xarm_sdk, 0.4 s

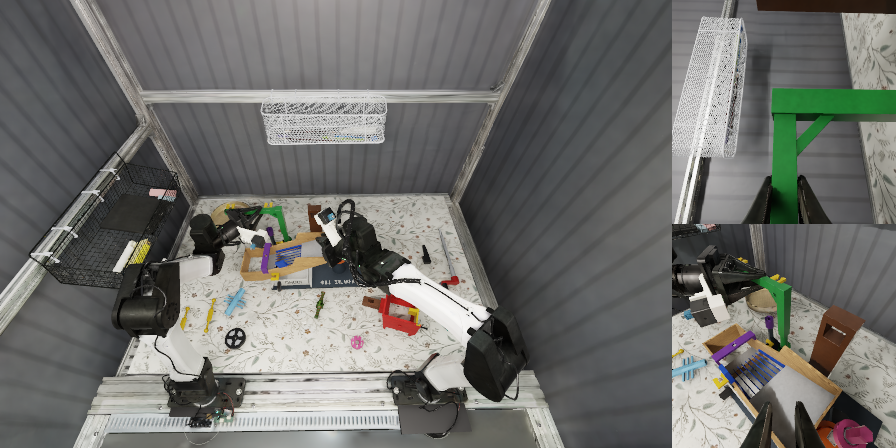R 340 -15 259, 64 64 -42, 70 -71 -1, 16. L 482 195 219, 72 -69 0, 0 0 -100, 16. Camera -119 -55 894, 63 0 -78, -1 -100 -1
right.set_servo_cartesian([340.0, -15.0, 258.6, -179.2, -65.3, 44.0])
right.set_gripper_position(147)
left.set_servo_cartesian([481.6, 194.8, 219.3, -90.0, -0.4, -133.9])
left.set_gripper_position(148)

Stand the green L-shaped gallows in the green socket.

right.set_servo_cartesian([339.9, -15.3, 258.7, -179.2, -65.2, 44.0])
right.set_gripper_position(142)
left.set_servo_cartesian([482.2, 194.9, 209.9, -90.2, -0.5, -134.2])
left.set_gripper_position(0)
